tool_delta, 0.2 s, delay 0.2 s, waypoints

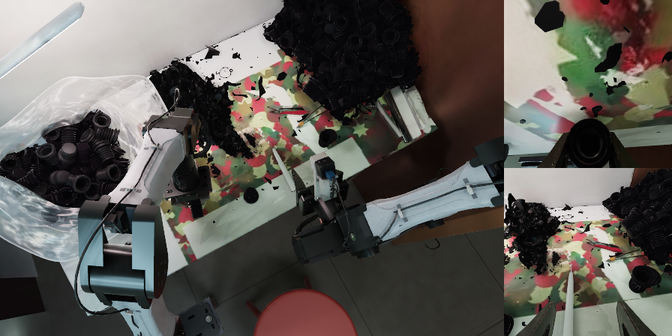R 122 706 212, -33 35 88, 94 0 35, 58. L -134 773 151, 6 94 -33, 98 1 19, 37. Camera 798, 0 96 29, 100 0 0

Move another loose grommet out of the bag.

R500500500501501499499 L500500499499501499497
